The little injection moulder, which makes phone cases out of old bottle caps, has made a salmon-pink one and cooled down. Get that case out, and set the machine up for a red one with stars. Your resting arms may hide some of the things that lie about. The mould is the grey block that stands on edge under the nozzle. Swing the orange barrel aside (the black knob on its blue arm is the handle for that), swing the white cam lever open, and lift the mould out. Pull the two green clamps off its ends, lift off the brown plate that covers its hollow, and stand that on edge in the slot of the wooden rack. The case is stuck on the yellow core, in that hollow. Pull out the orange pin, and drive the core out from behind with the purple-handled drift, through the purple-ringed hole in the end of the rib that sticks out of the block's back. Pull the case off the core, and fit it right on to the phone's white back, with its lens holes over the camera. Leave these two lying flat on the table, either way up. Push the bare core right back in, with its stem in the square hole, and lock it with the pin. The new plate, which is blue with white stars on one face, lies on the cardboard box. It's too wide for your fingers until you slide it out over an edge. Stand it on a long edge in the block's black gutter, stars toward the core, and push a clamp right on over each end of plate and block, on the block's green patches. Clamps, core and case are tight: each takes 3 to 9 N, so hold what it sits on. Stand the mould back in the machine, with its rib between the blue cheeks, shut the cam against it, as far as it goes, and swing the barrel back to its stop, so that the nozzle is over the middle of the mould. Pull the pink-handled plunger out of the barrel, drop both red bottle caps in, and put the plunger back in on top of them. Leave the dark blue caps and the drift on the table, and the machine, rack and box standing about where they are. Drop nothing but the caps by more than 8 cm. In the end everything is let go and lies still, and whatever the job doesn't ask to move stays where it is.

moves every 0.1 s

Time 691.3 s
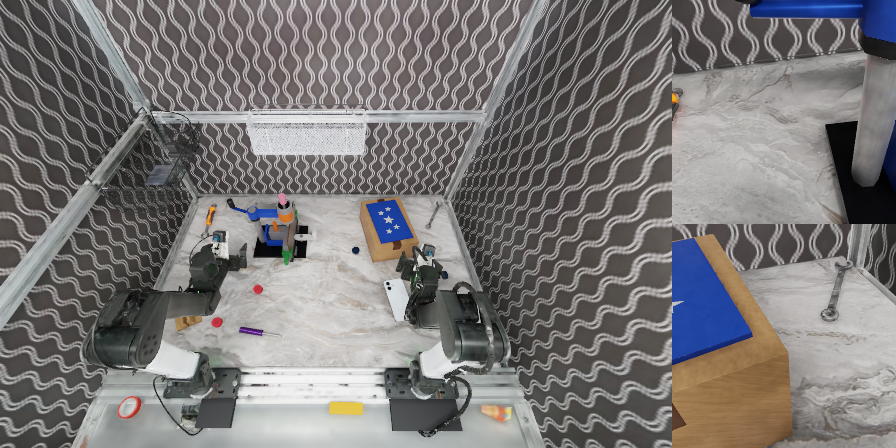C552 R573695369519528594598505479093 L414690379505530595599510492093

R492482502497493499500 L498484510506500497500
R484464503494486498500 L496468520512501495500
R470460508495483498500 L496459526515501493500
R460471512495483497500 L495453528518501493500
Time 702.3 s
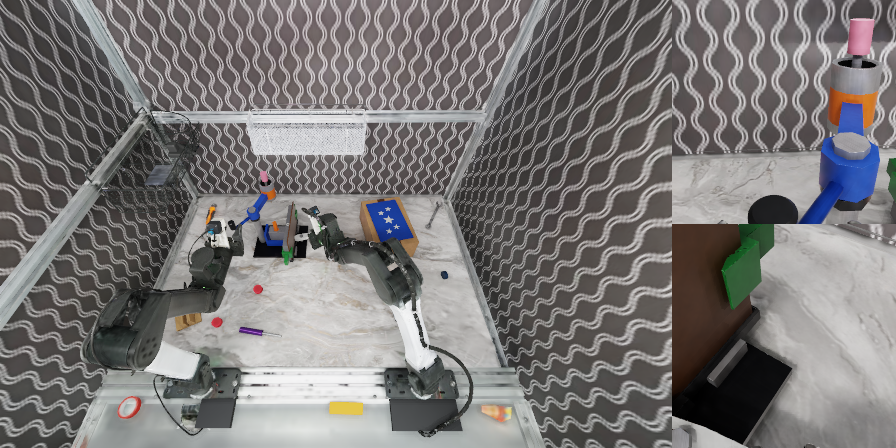C552 R479705406454553571584501554018 L420669382508502600600500492047

R489508516497497498500 L497493467
R481508510497496498500 L496491466
R482504511498497499500 L496496478
R483501513499499500500 L496503490
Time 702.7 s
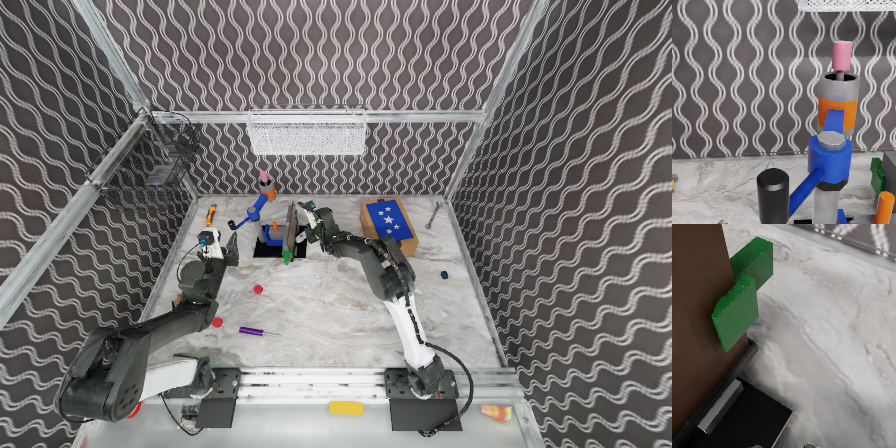C552 R476705412453553571584501554018 L420664372509499600600500491047

R483500510 L496509500496498500500
R483500507 L496511502496498500500
R489500503 L496508502
R494500501 L496506501
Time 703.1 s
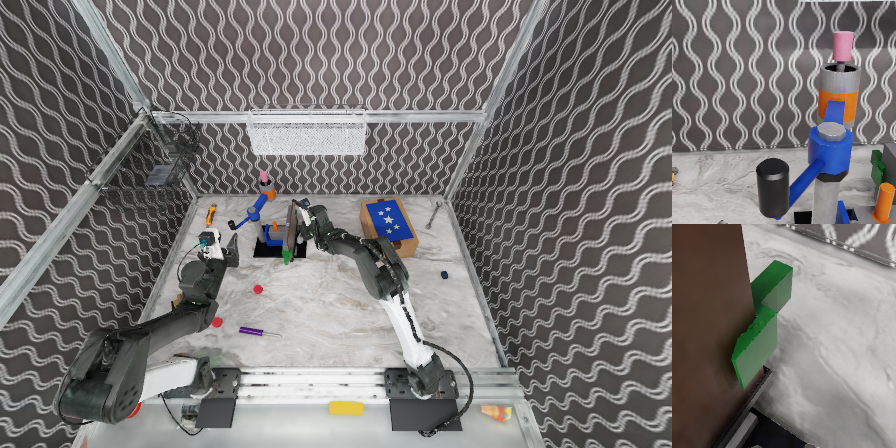C552 R471705415453552571584501555018 L419666372509501600600500491047

R498500500 L497504501
L497501501
R498500500499499499529 L498500501
R498500500499499499529 L498499500
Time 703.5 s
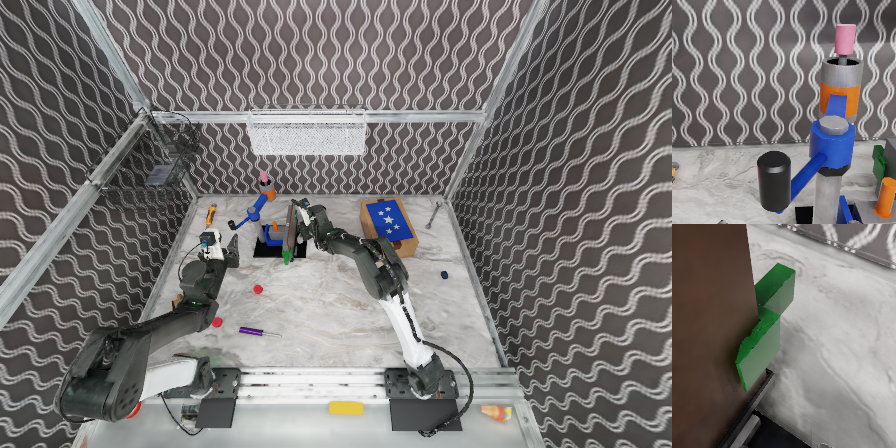C552 R470705415452552571583501555037 L419667372509502600600500491047

R500501500499500499518
R504505500
R507507501
R506505502
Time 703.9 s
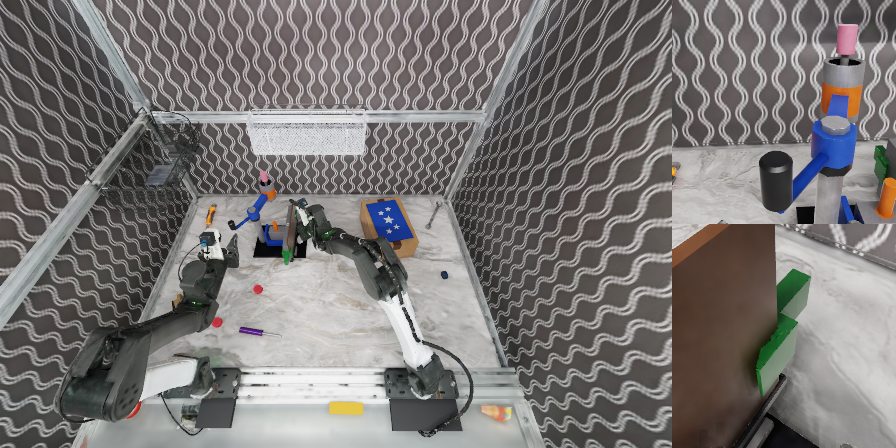C552 R468705414452553570583501556046 L419667372508502600600500492047

R509497494
R511490488
R513485484
R510475488
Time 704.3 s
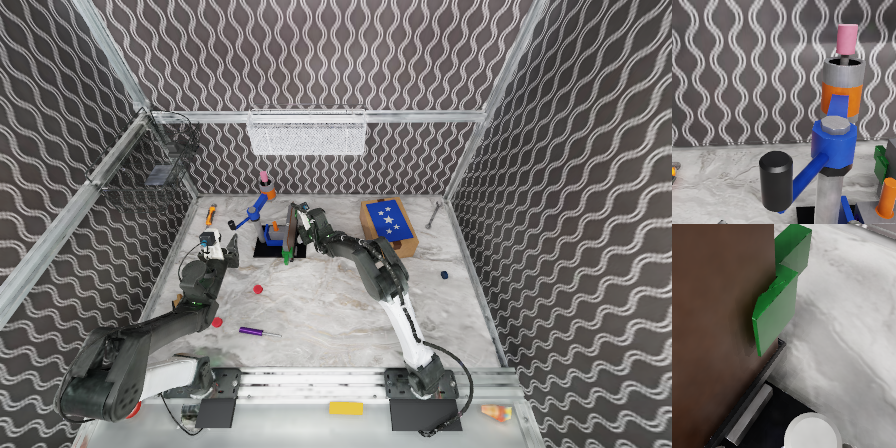C552 R471708411453556568583502556046 L419667372508502600600500492047

R509469490503500502500
R508468492504500502500
R508468491504500502500
R507467493505500502500
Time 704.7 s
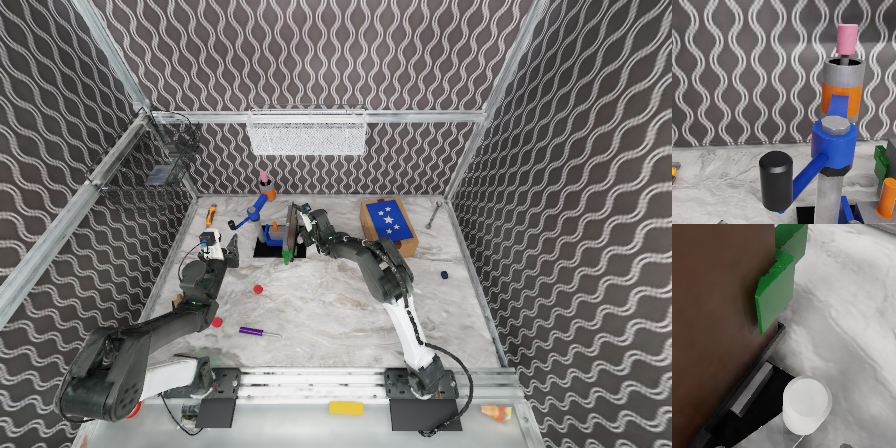C552 R473706408454557568583502556046 L419667372508502600600500492047

R506466494505500502500
R506467494505500502500
R507468494504500502500
R506470494504500502500
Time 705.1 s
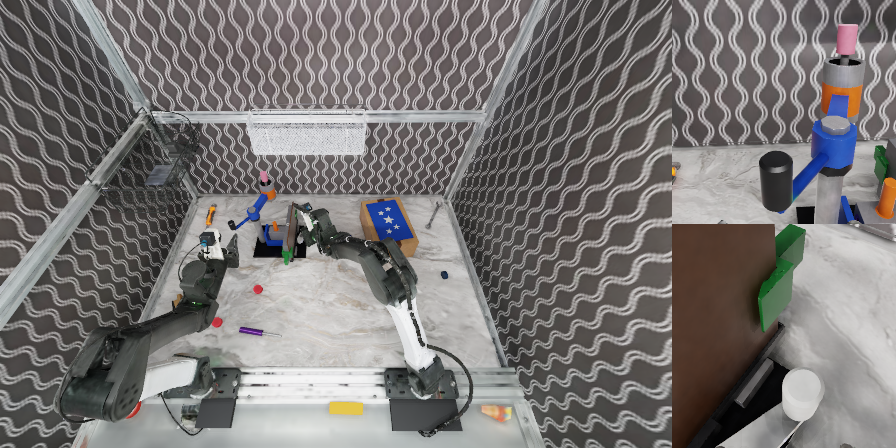C552 R474704406453556568583502556046 L419667372508502600600500492047

R505472496504500502500
R504475497504500502500
R504477497504500502500
R504478498504500502500
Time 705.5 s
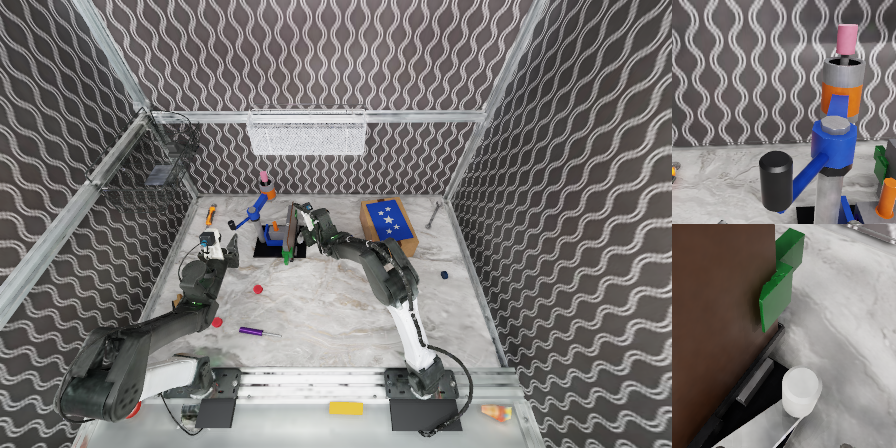C552 R474703406453556568583502556046 L419667372508502600600500492047

R503477498504500502500
R503475499504500502500
R502476500504500502500
R501482501503500502500
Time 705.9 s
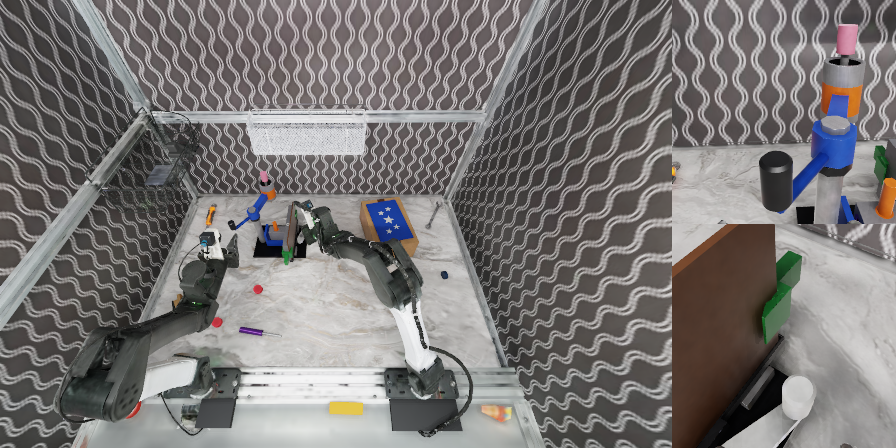C552 R474697405452554570583501556046 L419667372508502600600500492047

R501494501
R502504500
R502506500
R500504501
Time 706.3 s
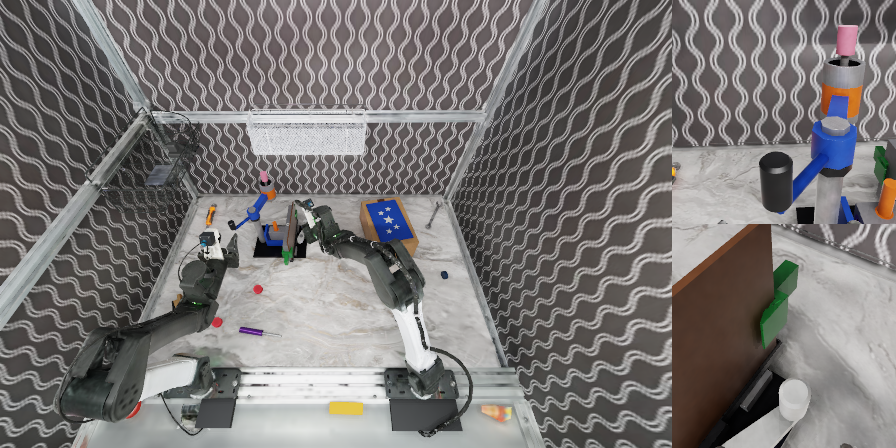C552 R475696405452553570583501556046 L419667372508502600600500492047

R499502501
R499502501
R499502501
R499502501
R499503501
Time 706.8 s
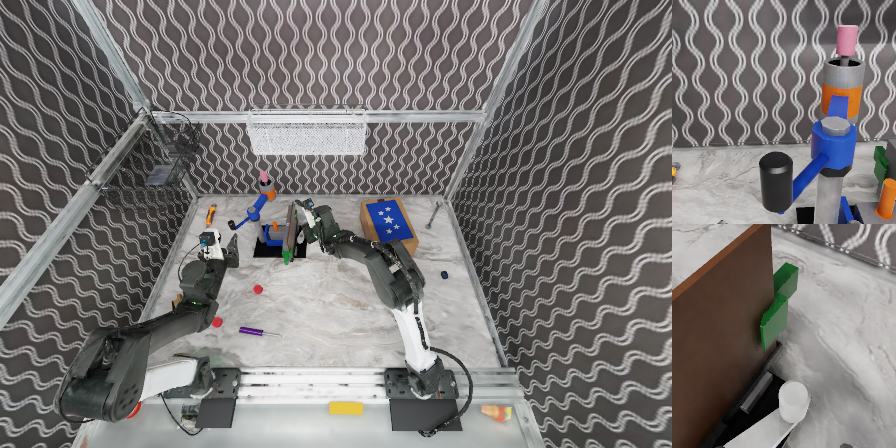C552 R475696405452553570583501556046 L419667372508502600600500492047

R499503501
R499503501
R499503501
R499503500
R499503500
R500503500
R499503500
R500503500
R507501495494505499500 L510493508493500500500
R514499490489510499500 L520487517486499500500
R515498490489511499500 L520485517486499500500
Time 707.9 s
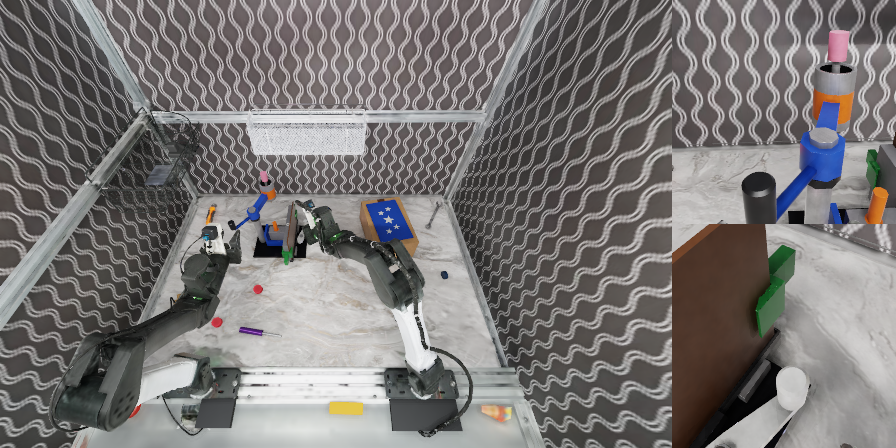C552 R476699404455557568585503553046 L423661375510505599600499490047

R519491487486514499500 L522494520480497501500
R522481485486516500500 L521514520473496502500
R525474483484518501500 L528525524469496502500
R526470481484519501500 L529534524468496503500
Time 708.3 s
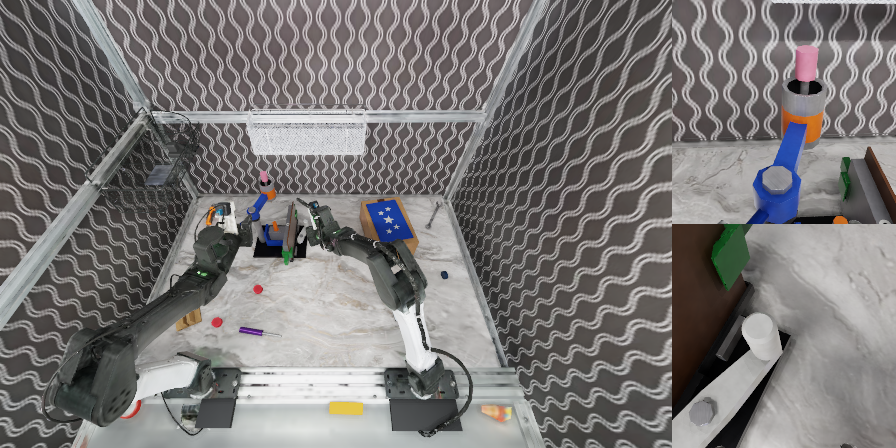C552 R481702401463567564590508543046 L432656382510517598599497490047

R522473484488516501500 L518540515473496503500
R523478482487516499500 L516544512474496504500
R526483481486516499500 L517541512476497503500
R525483483487515499500 L519532514480497502500
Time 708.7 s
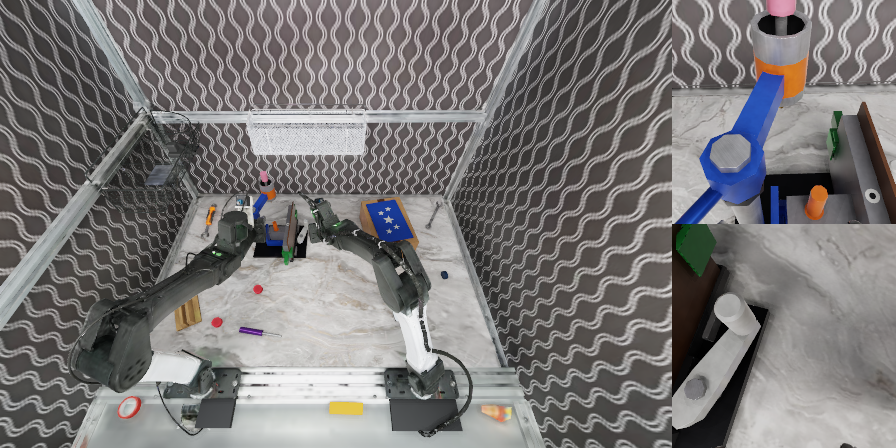C552 R485698398471576559595514528046 L441666388508542590600497492047

R525480481487516499500 L522531515479498502500
R527478479486517498500 L523532515478497503500
R525477482488515498500 L519528513480498503500
R528477479486516498500 L521529512478498503500
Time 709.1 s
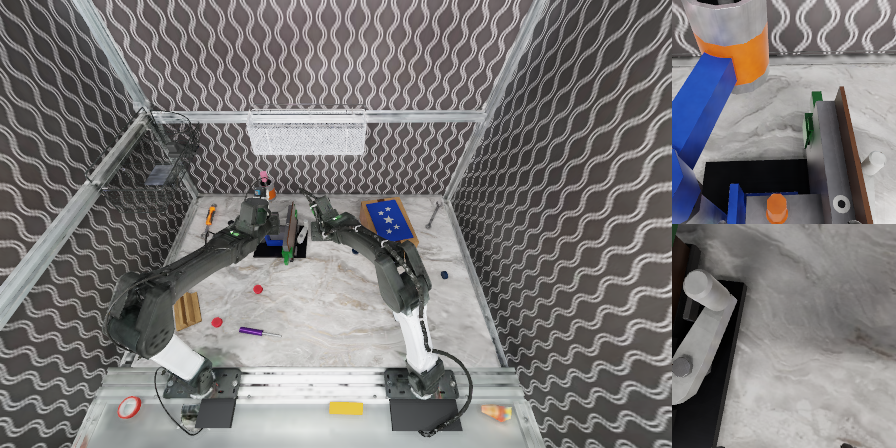C552 R489696395478583552597517515046 L449672395508557582600496493047

R531480476484517498500 L522530511475498503500
R528482478487515498500 L519525509479498503500
R529484476485516498500 L522526507477499503500
R529486472483517497500 L523527506474499504500
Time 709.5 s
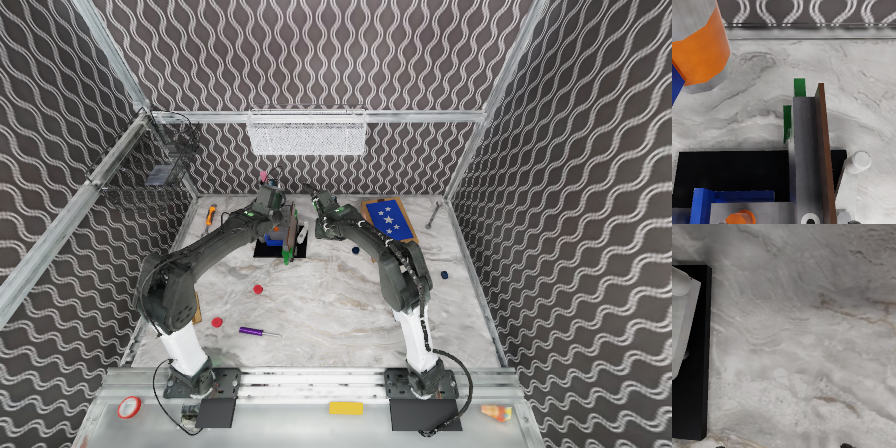C552 R495694391484588544598518501046 L457675401506569572600495495047

R524485476486514497500 L519523505479499504500
R526488474484514497500 L509523495483500504500
R529495469480515496500 L498525483486500505500
R532496466476518496500 L496518487490500504500
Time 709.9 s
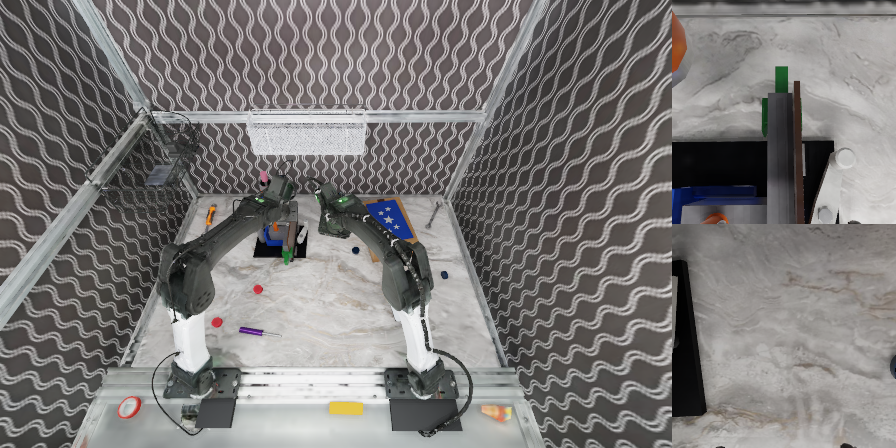C552 R500687388488592537597518487046 L460678403505576564600497496047

R533499465474519496500 L498513492493500503500
R527506467478514496500 L499511494494500502500
R526507465478513495500 L500510496495500502500
R523506465479512495500 L501508497497500501500
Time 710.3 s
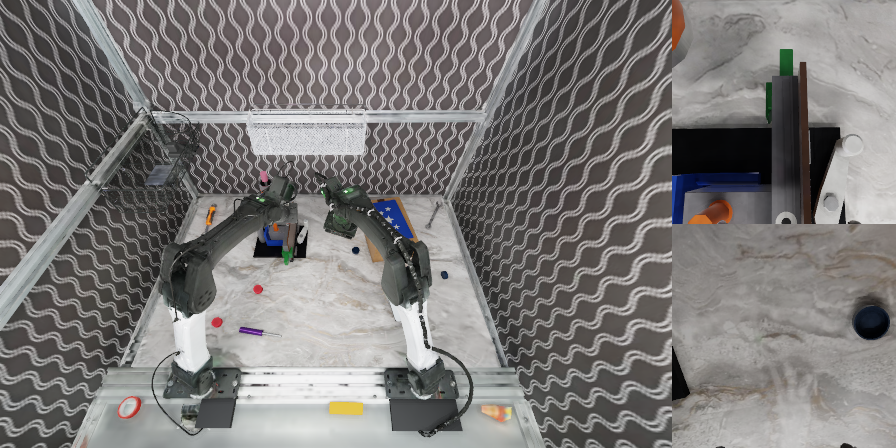C552 R505686384492597525595515471046 L460680402504579561600498497047

R521502469480512496500 L501505498
R519502472483510496500
R519502473484509495500
R518502474485508495500
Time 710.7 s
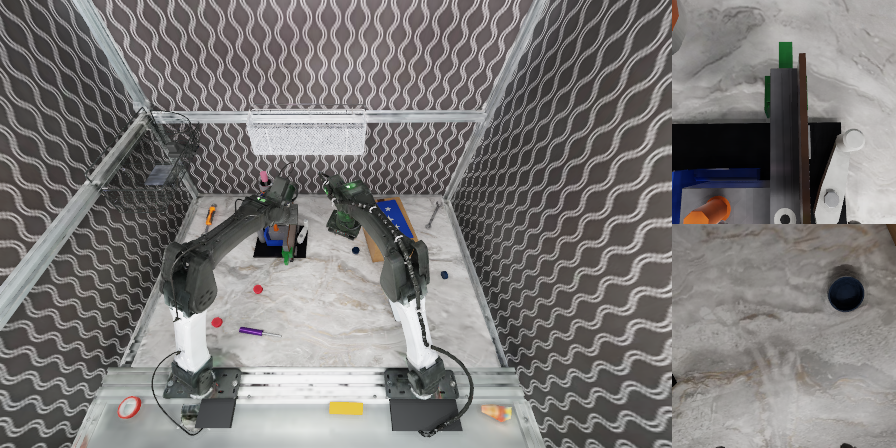C552 R508686381493598516592512462046 L460681401503580560600498497047

R518502475485508495500
R519501476485508496500
R519501476485508496500
R517501476486507495500
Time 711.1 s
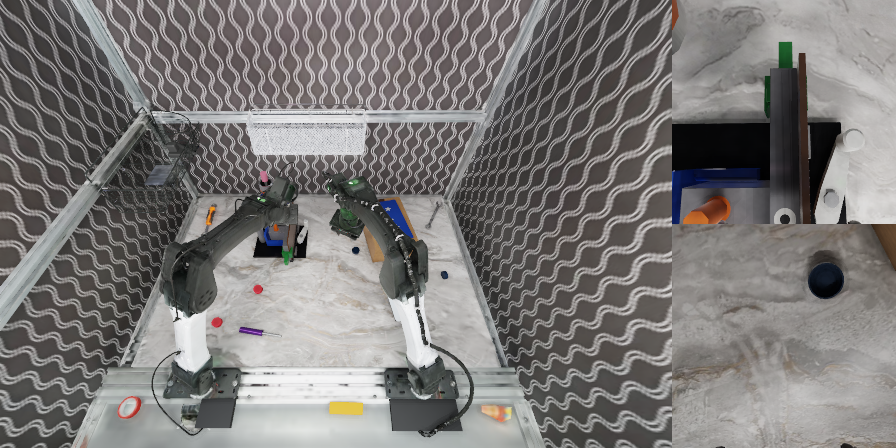C552 R511685380494599511589510456046 L460681401503580560600498497047

R514502477488505495500
R511503478489503495500
R510503480491502496500
R510502482491502496500
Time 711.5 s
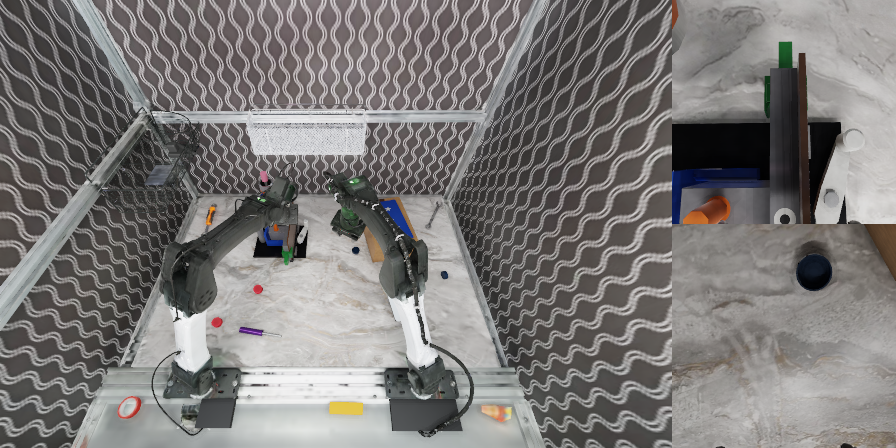C552 R512685379495600508589508455046 L460681401503580560600498497047

R510502482492502496500
R509502484492502496500
R507502487494501497500
R505502491496501498500
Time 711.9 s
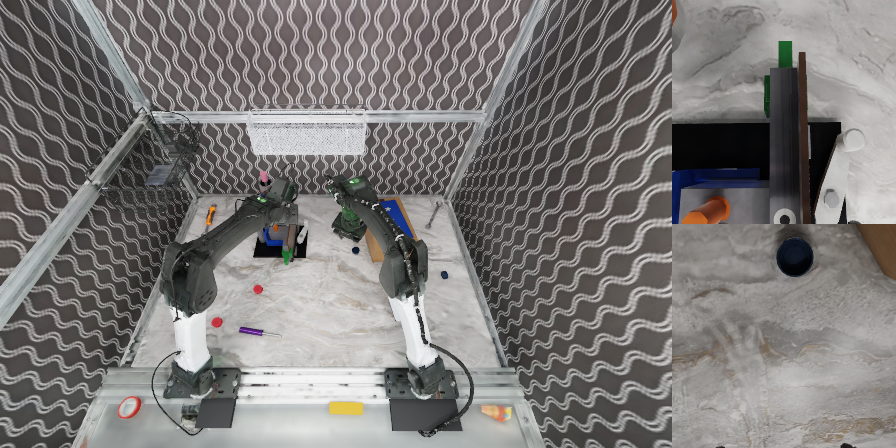C552 R513685376497600504588504453046 L460681401503580560600498497047

R503501495
R502501497
R502501498
hold
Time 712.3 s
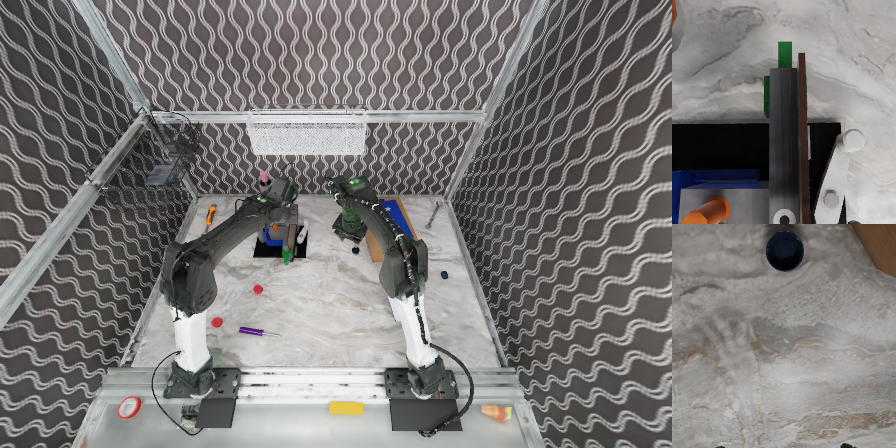C552 R514686375498600501588502452046 L460681401503580560600498497047

hold
R499498501
R499498501
R499498501
R499498501
R499498501
R499498500
R500498500
R500498500
R500498500
R500497500
R500498500
R500498500
R500498500 L500511500
R500498500 L500522501
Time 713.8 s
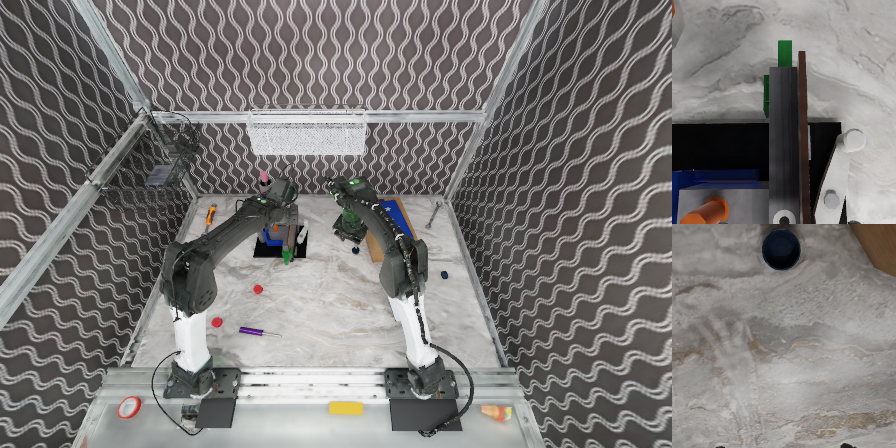C552 R514687374498600501588502452046 L460683401503580560600499497047

R500498500 L500525501
R500498500 L502520504
R500498500 L503518506
R500498500 L502521505
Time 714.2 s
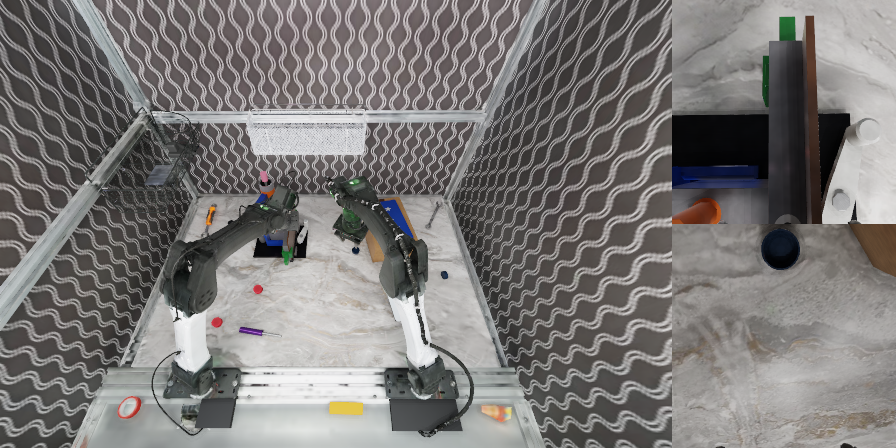C552 R514686374498600501588502452046 L460689400503580560600499497047

R500498501 L501519503
L502513503
L502506505
L502506504
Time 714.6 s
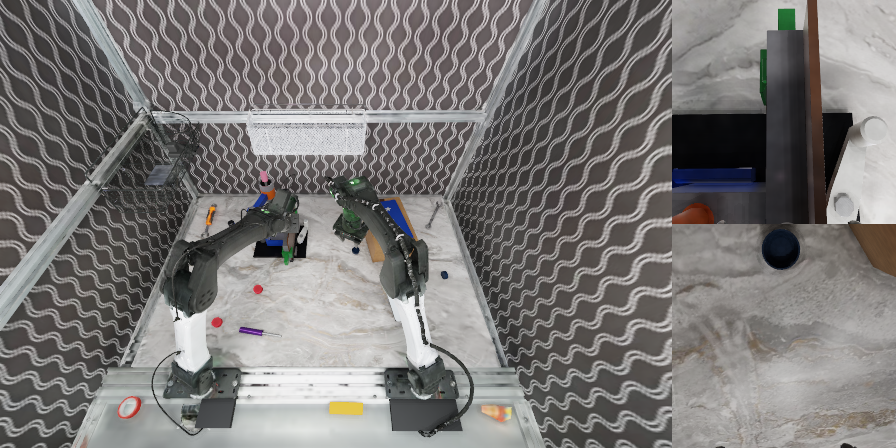C552 R514686374498600501588502452046 L460691401504579561600498497047

L501507502
L501508502
L500507501499500501464
L500505501499500501464
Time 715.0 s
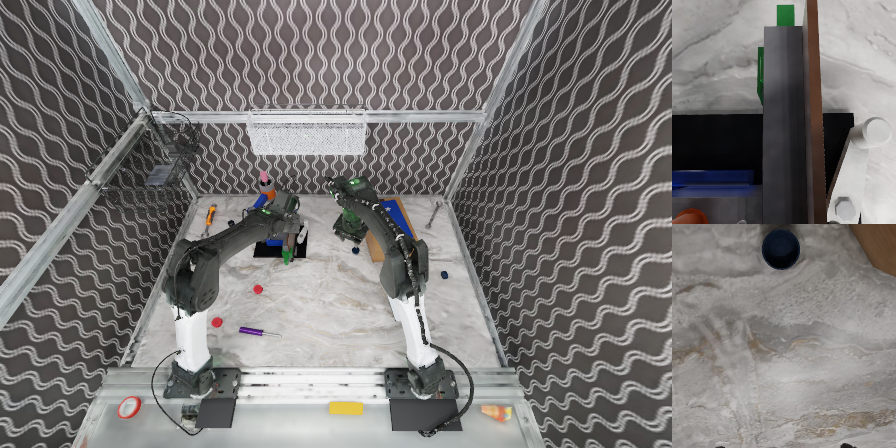C552 R514686374498600501588502452046 L460693401504580560600498496026

L500501500500500500480
L500500500500500500490
L500500501500500500490
L500500500500500500490
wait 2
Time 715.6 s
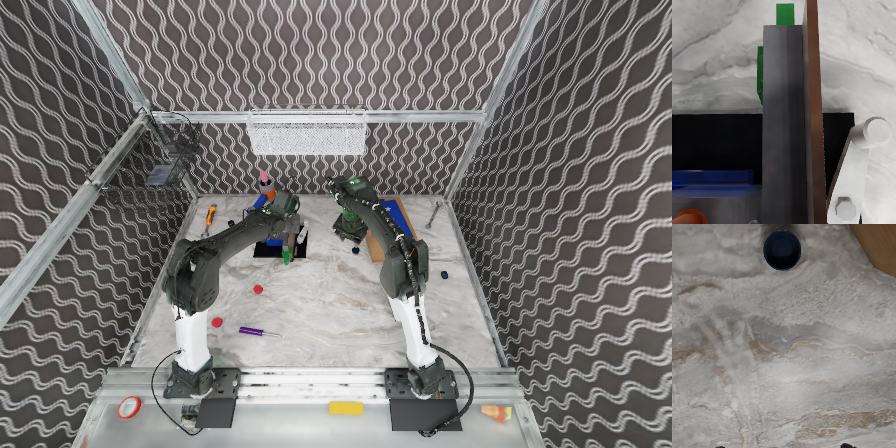C552 R514686374498600501588502452046 L460693401503580560600498496022

L500492500
L500483500
L499471499
L499458498499500501490
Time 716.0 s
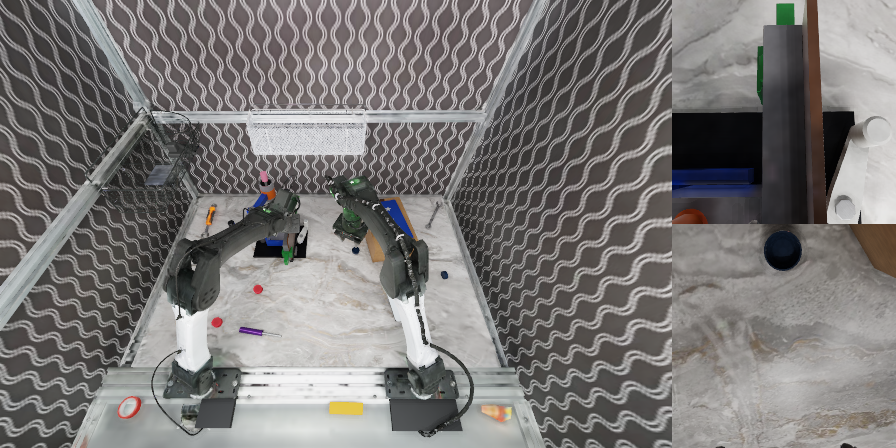C552 R514686374498600501588502452046 L460693401503581559600499497022

L499443499
L499428498502500499490
L498434498504500498490
L497448498505500498490
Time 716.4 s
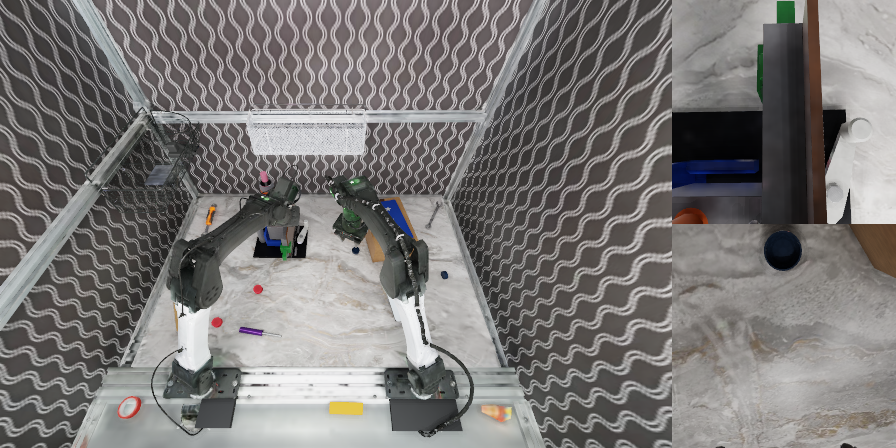C552 R514686374498600501588502452046 L461685400502584554600501496022

L497459500507499498490
L499459505509499497490
L501456510512499496490
L502454513514499495490
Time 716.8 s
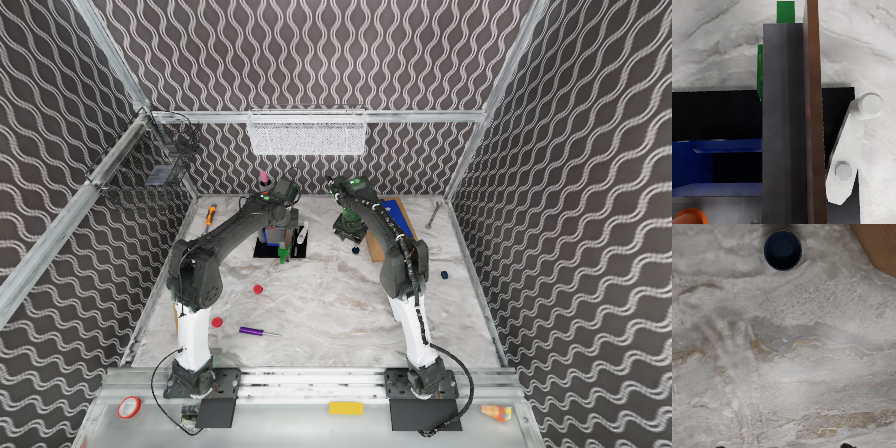C552 R514686374498600502588502452046 L460686398500587550600502495022

L502455513514499495490
L502458511513499496490
L501462509511499496490
L500471508509499498490
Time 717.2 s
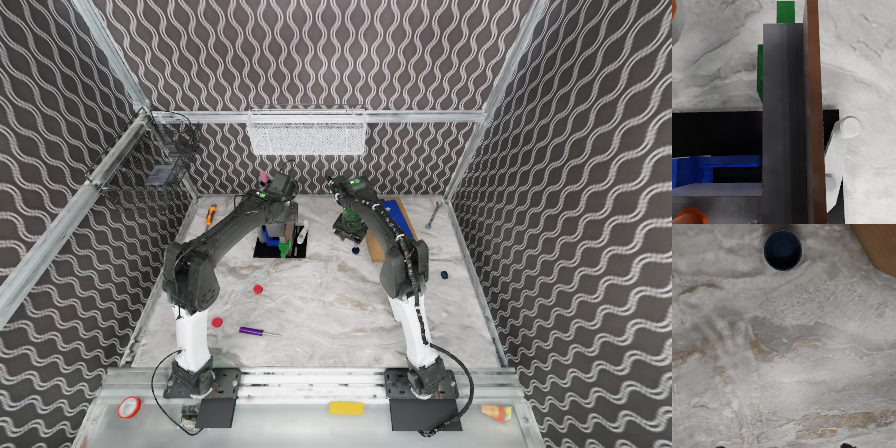C552 R514686374498600502588502452046 L461677400504582557600498495022

L499485506506499499490
L498499503
L498509501
L498511499
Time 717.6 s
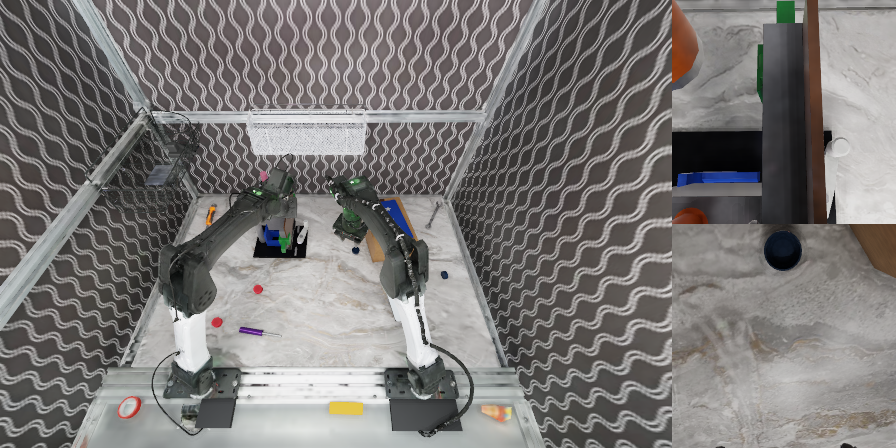C552 R514686374498600502588502452046 L461672401504579561600497496022

L499511499
L499511499
L499510499
L500507499
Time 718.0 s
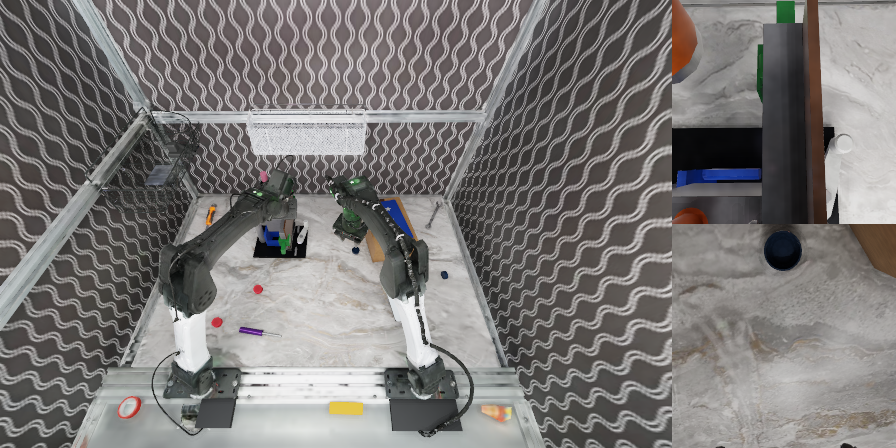C552 R514686374498600502588502452046 L460674401504580560600498496022

L501505500
L501503501
L500503501
L506501487499503501490
L512499473499505500490
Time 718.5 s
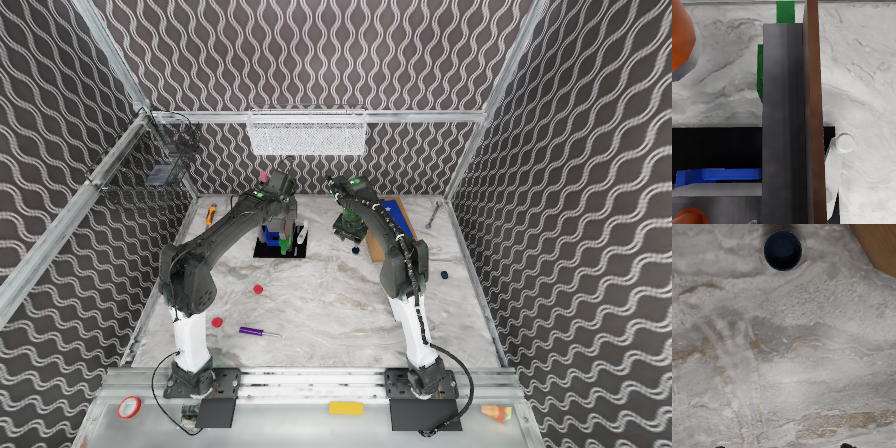C552 R514686374498600502588502452046 L461676400504580560600499496022

L517496461499508500490
L521487453500509499490
L522478455503510497490
L520477459504509497490
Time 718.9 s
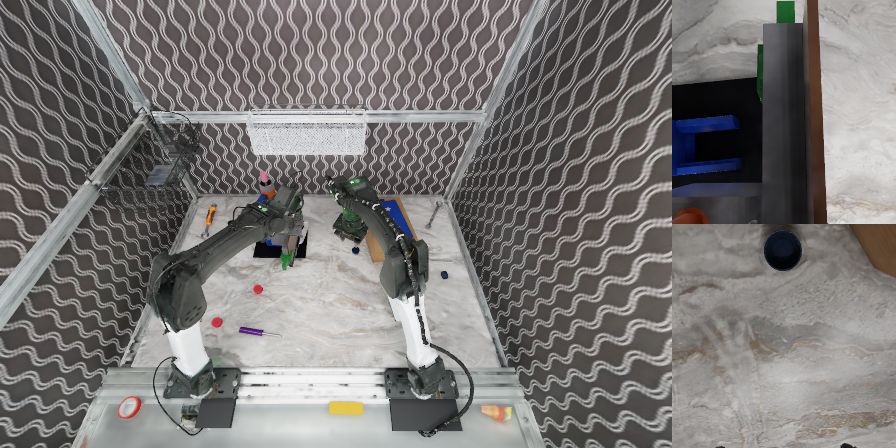C552 R514686374498600502588502452046 L466678387507582557599500488022

L518485460503508497490
L518495460502508498490
L517502459501508499490
L517504458500507499490
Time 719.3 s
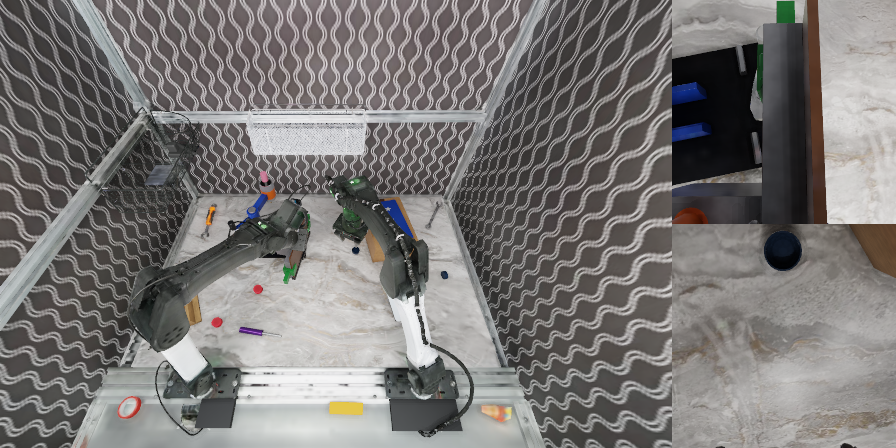C552 R514686374498600502588502452046 L472677372514581557597500476022

L516503460501507499490
L516502461502506498490
L516501461502506498490
L516502461501506498490
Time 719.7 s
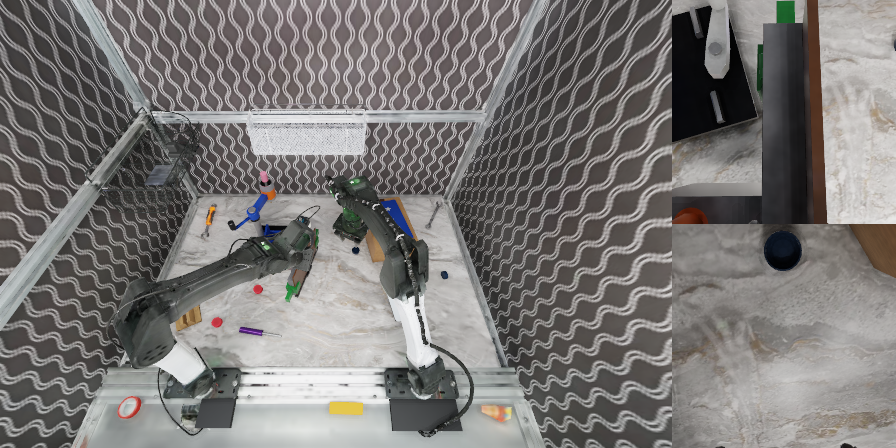C552 R514686374498600502588502452046 L478680358520581555594499467022

L515503461501506499490
L515504461501506499490
L514504460501506499490
L514503460500506499490
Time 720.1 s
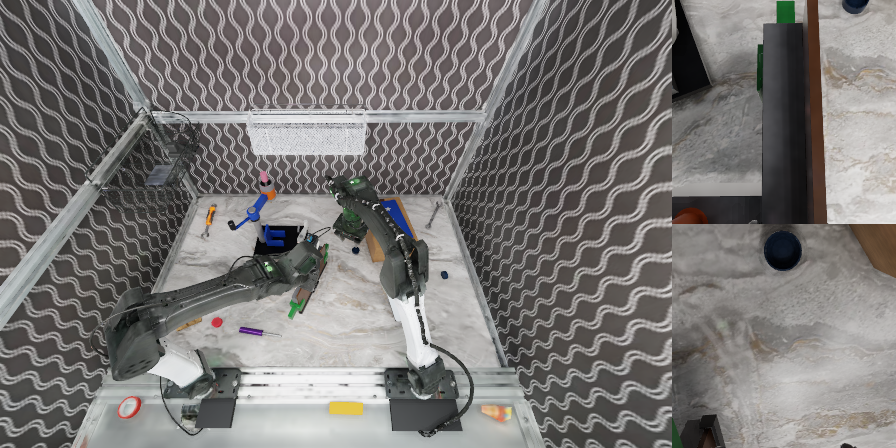C552 R514686374498600502588502452046 L484682345526581553591499458022

L513503463500505499490
L511503468500504499490
L508504474501503500490
L505504480501502501490
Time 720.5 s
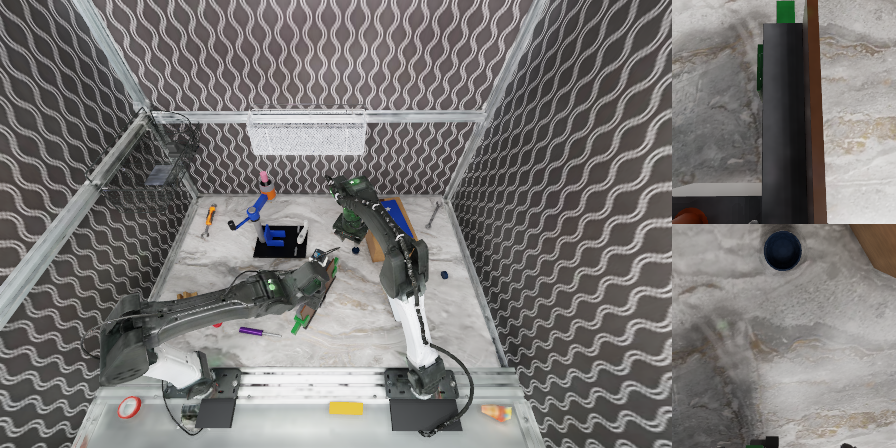C552 R514686374498600501588502452046 L488683335531581550587497451022

L502502487
L499505493
L496508497
L495510498500499502490
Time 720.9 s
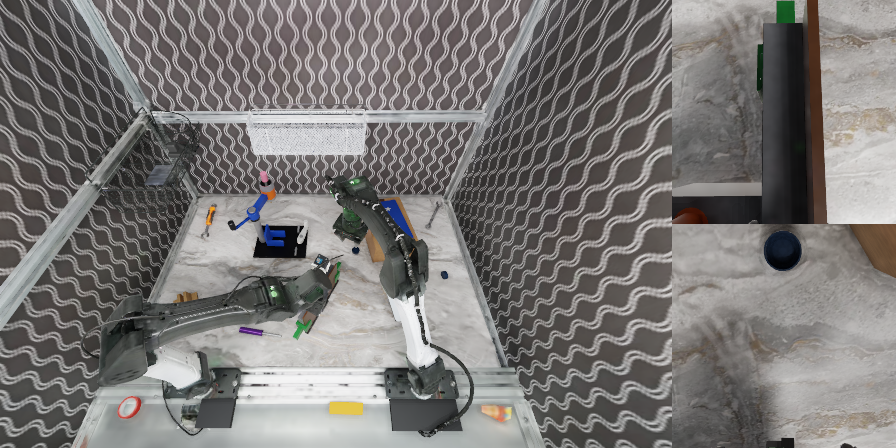C552 R514686374498600501588502452046 L490685331532580550587497450022

L495511497
L496510497
L498510497
L498511496
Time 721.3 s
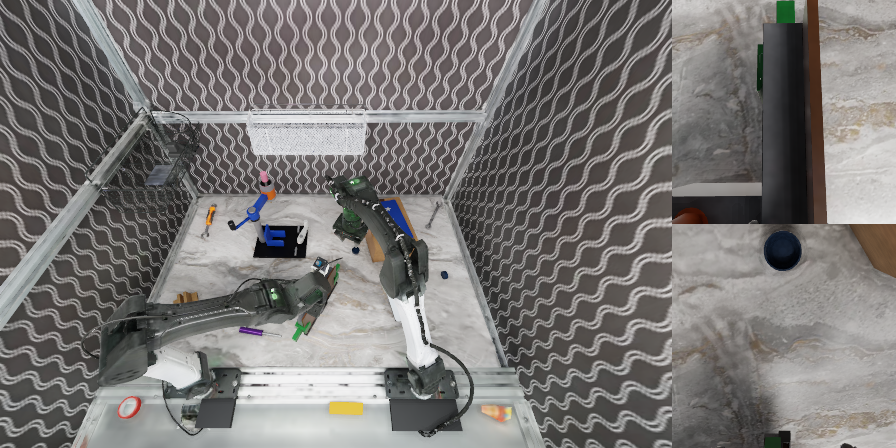C552 R514686374498600501588502452046 L489688331531581550587497450022

L498508497
L498506498
L497504498
L497504498
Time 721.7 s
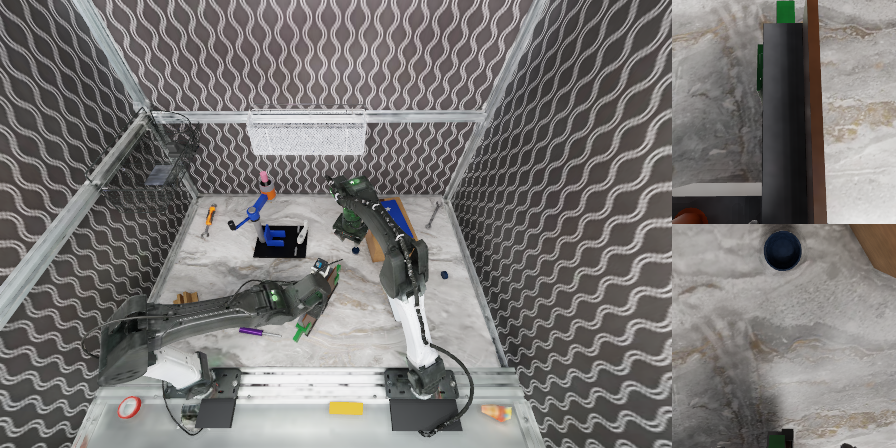C552 R514686375498600501588502452046 L490688331532580550586497450022

L496505498
L496505498
L496505498
L496504499
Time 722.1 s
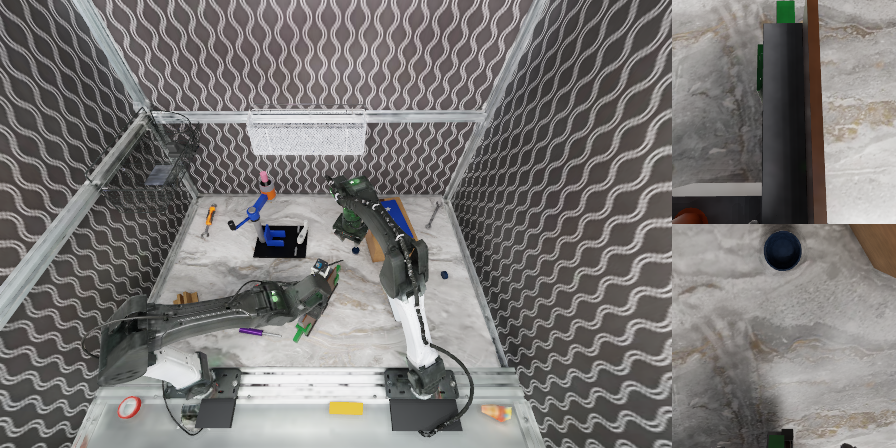C552 R514686375498600501588502452046 L490688330532580551587497450022

L497504499
L497504499
L497504499
L497504499
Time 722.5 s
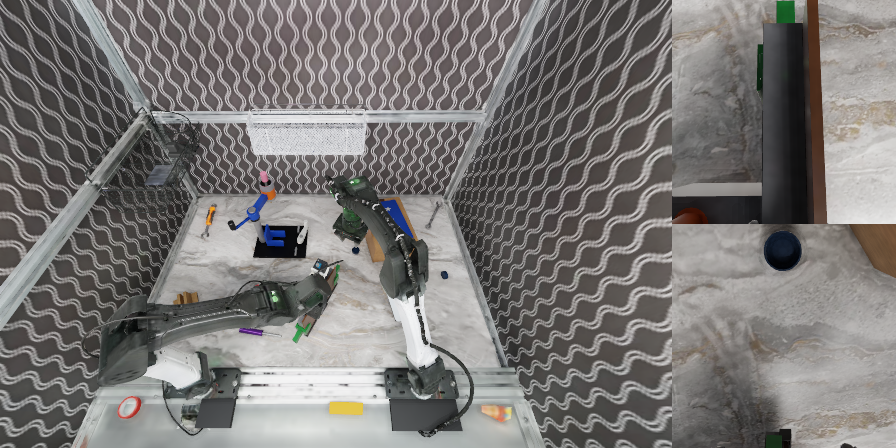C552 R514686375498600501588502452046 L489688330531580551587498451022

L498503499
L499503500
L499502500
hold
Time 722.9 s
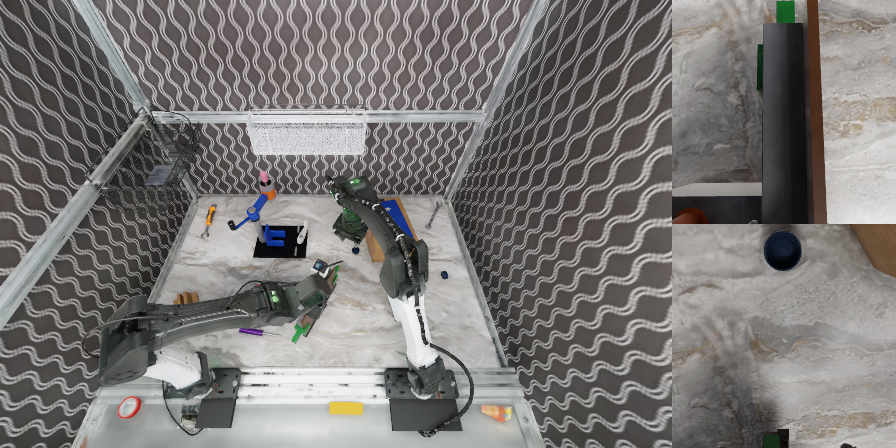C552 R514686375498600501588502452046 L489689330530581551587498451022

hold
L501509501
L502516501
L503521501500500501490
L505520502
L506515503
